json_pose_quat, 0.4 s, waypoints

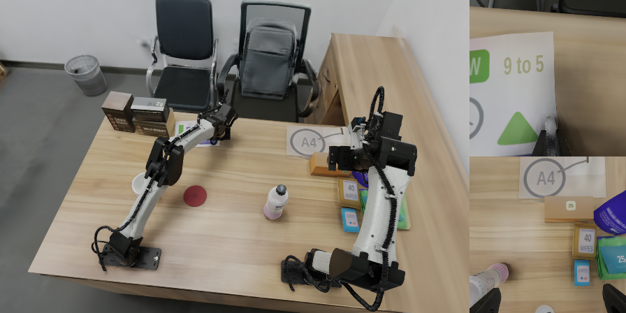R 272 -351 305, 48 0 -88, 2 -100 1, 94. L 552 70 15, 51 6 -86, 10 -99 -1, 8. Camera -152 -39 942, 54 2 -84, 9 -100 3
{"right": {"position": [0.272, -0.351, 0.305], "rotation": [0.000, 0.969, 0.010, 0.246], "gripper": 0.094}, "left": {"position": [0.552, 0.070, 0.015], "rotation": [0.020, -0.963, -0.047, -0.266], "gripper": 0.008}}

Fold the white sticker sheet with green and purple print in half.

{"left": {"position": [0.543, 0.013, 0.020], "rotation": [-0.066, -0.957, -0.076, -0.272], "gripper": 0.000}}
